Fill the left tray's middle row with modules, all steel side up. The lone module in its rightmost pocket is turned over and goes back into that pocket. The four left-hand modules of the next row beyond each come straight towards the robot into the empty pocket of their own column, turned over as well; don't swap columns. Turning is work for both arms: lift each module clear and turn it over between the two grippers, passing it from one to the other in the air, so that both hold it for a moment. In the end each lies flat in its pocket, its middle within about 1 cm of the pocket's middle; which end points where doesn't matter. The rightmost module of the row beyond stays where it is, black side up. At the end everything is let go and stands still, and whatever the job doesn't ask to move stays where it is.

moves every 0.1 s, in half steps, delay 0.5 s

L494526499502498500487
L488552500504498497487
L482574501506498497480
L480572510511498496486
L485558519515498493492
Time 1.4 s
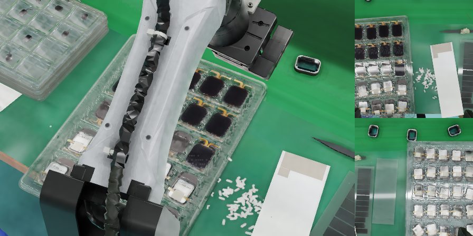C554 R603638325526587541584501446093 L519641378524590537584499446093

L490558524517500493486
L491560528517500493486
L491566526515500493493
L497540525515502493500
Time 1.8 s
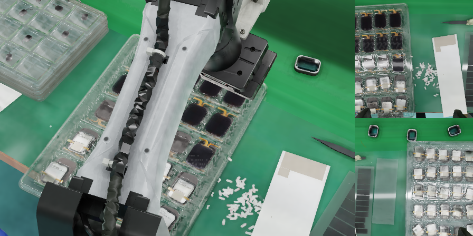C554 R603638325526587541584501446093 L516654375523591534585499448068

L497538527515502493487
L496544529517502493487
L491566526515500493492
L494544522511502496500
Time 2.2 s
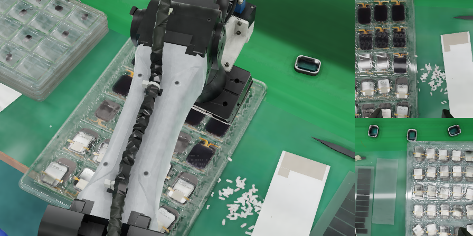C554 R603638325526587541584501446093 L512669376523590536586499450054

L497540529515502495500
L499542535517502495500
L494564532513500495500
L497548525511500496500
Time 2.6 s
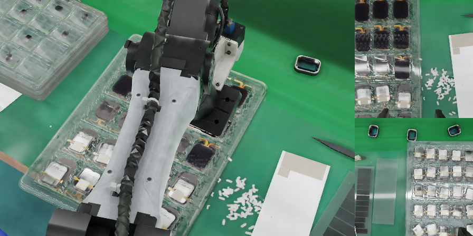C554 R603638325526587541584501446093 L511678377524589538587498450042

L498536531513500495500
L500528533513500495500
L497532529511500494500
L499530525509502496500
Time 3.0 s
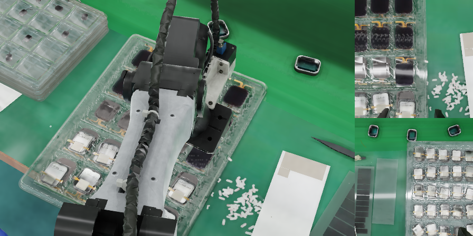C554 R603638325526587541584501446093 L509688379524588541587499451041

L500520522509502496500
L502514520509502496500
L501512518509500496500
L501514514507500497500
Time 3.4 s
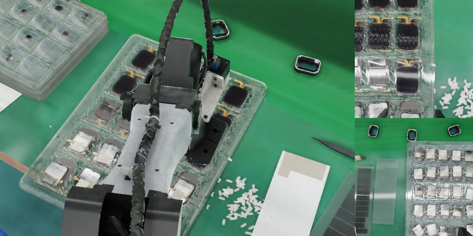C554 R603638325526587541584501446093 L509696381524587543588499452041

L500514512506500497500
L498514513505500495500
L498514513505500495500
L500510510506500497500
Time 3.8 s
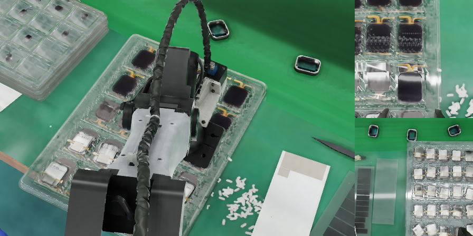C554 R603638325526587541584501446093 L509699383525586545588500452041

L502504508
L502498508
L501498506
L503500504
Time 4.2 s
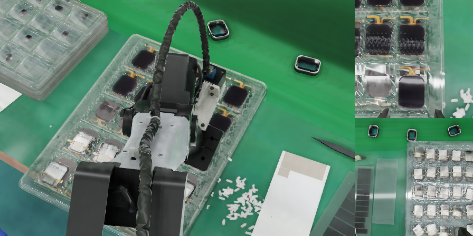C554 R603638325526587541584501446093 L508702384525585546588499453041

hold
hold
hold
hold
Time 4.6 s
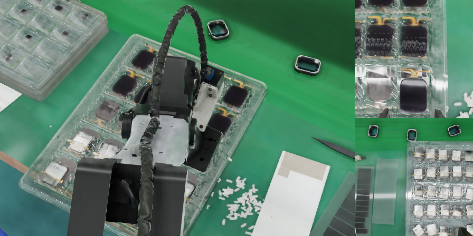C554 R603638325526587541584501446093 L508702385526584548588500453041

hold
hold
hold
L499514504502500500500
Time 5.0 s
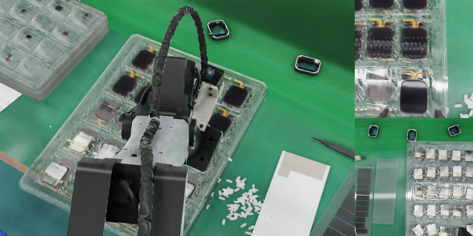C554 R603638325526587541584501446093 L508702385526584548588500452041

L498524511
L498530513506500499500
L499522516508500498500
L500512518512500498500
L502506522512500498500
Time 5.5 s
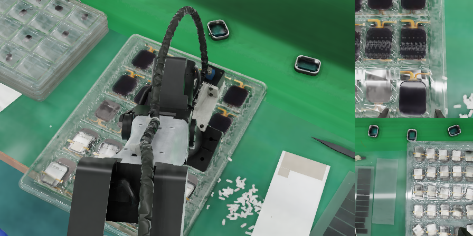C554 R603638325526587541584501446093 L509703385527583548588500452041

L501502518510500500500
L502504512504500499500
L503506506
L504508499498500500500
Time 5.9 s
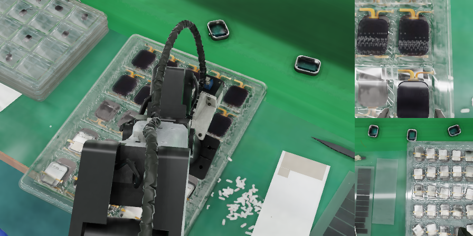C554 R603638325526587541584501446093 L508709386527583549588500452041

L504506499
hold
hold
hold
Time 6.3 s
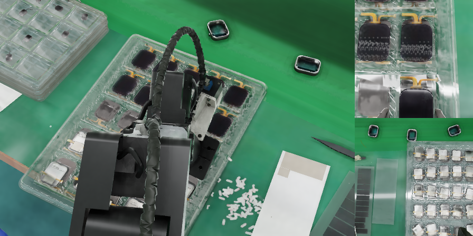C554 R603638325526587541584501446093 L508710387527582550588500452041

hold
hold
hold
hold
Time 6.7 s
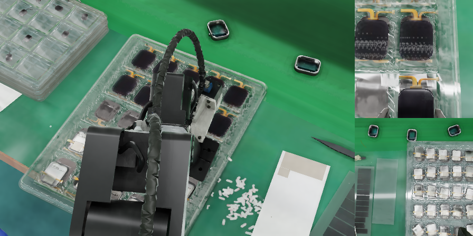C554 R603638325526587541584501446093 L508711387527583549588500452041

L500504500498498500500
L501510496496498501500
L499512496
L499510496496500501500
L499512494494500501500
L498512492494500501500
L498512492494500501500
L500510492494500499500
L500510492494500499483
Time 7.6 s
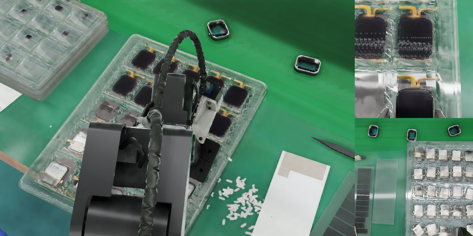C554 R603638325526587541584501446093 L509712386527583548588499452041

L500510492494500499483
L502506491494500499491
L502504491496500499492
L502488498502500498492
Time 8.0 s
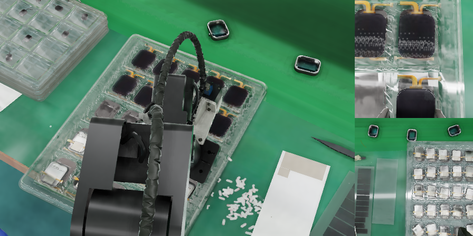C554 R603638325526587541584501446093 L508713386526584548588500452041

L503472504508500498492
L504454509516500497490
L505440513522500496490
R481518508507496515483 L505442507516516497490
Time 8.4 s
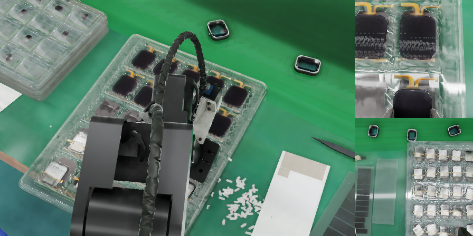C554 R603638325526587541584501446093 L508713387526584548588500453033

R463534517512492528483 L506450497508534498490
R444552525516490540473 L508458490500546502490
R433554531520488541482 L510456490500552502490
R438540528521490535491 L515464485500546502490
R437536533523490534482 L520470476500548500490
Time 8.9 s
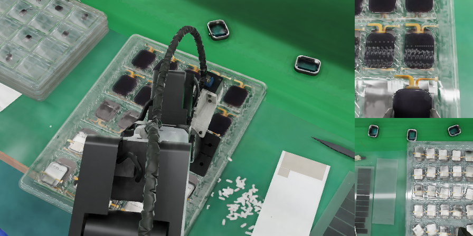C554 R603638325525587542584502446086 L509706389528578556588503452033

R434534537525492534482 L521474470498548500490
R439534534521492533491 L517474474498544500490
R434534537521490535482 L519472474500546500490
R434534539523490536482 L523474469498548500490
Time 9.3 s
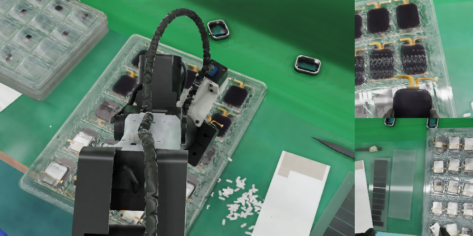C554 R595649328506589546584520450059 L509699390537578551577505436033

R437532535521490533491 L521478470498542498490
R434532535521490535500 L523478469498544498490
R432530540523490536500 L522478465498546498490
R438526537523492534500 L520480468497540496490
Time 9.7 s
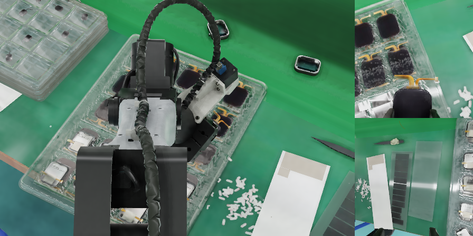C554 R587656332491585552581537455034 L512696387545578543562507422033

R436526537523492536500 L522478465497542496490
R433524542525492536500 L525478461497546496490
R436520537523490532500 L524480465497542496490
R436520539523490536500 L525480462497544496490
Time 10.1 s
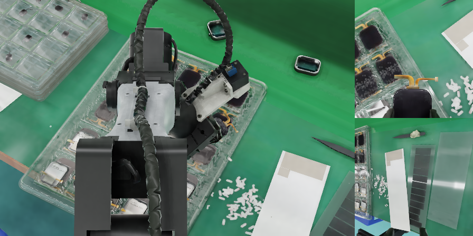C554 R577666336472577558575555462024 L515693384552579532543508410033

R435520545524490538500 L528480458497546496490
R441520540521492535500 L529482460495542497490
R437520543521490537500 L528480458495544495490
R438518547524492538500 L528482454495546495490
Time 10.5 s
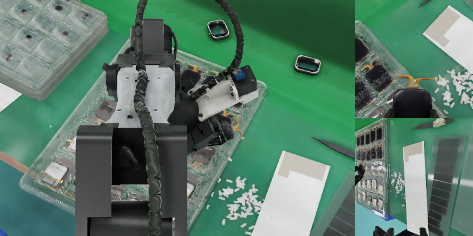C554 R568673340460568561567567468024 L516691382556580524528509404033

R443516542521492537500 L526482456495542495490
R439512544521490537500 L528482454495542495490
R442502550525492536500 L528482454495542495490
R442502548525490534500 L526482456495540495490
